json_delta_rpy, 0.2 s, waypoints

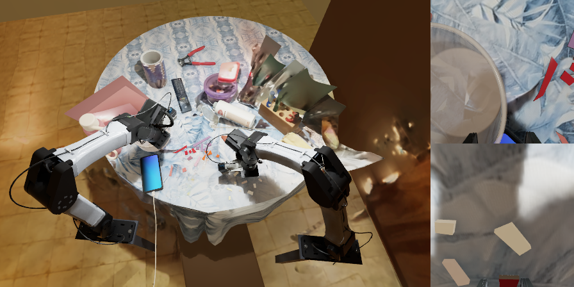R 260 -100 13, -1 -2 -100, 99 16 -1, 26. L 341 242 119, 41 -8 -91, -51 -85 -16, 37. Camera -108 3 924, 48 3 -88, 8 -100 1

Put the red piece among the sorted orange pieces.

{"right": {"position": {"x": 0.2, "y": 0.9, "z": 0.0}, "grip": 0.05}, "left": {"position": {"x": 0.2, "y": -0.1, "z": -0.2}, "grip": 0.39}}
